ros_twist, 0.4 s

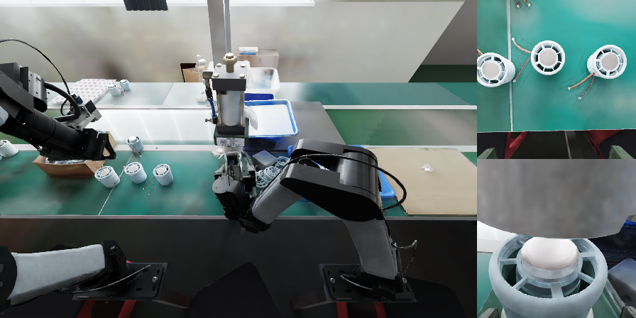R 325 23 78, 99 0 -15, 2 -100 9, 82. L 246 385 221, 40 -1 -92, 0 -100 1, 76. Camera -79 11 565, 67 0 -74, 1 -100 0

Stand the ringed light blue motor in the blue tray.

right_twist: {linear: {x: 0.000, y: 0.002, z: 0.001}, angular: {x: 0.01, y: -0.01, z: 0.00}}
right_gripper: {position: 0.082}
left_twist: {linear: {x: 0.000, y: 0.000, z: 0.000}, angular: {x: 0.00, y: 0.00, z: 0.00}}
left_gripper: {position: 0.076}
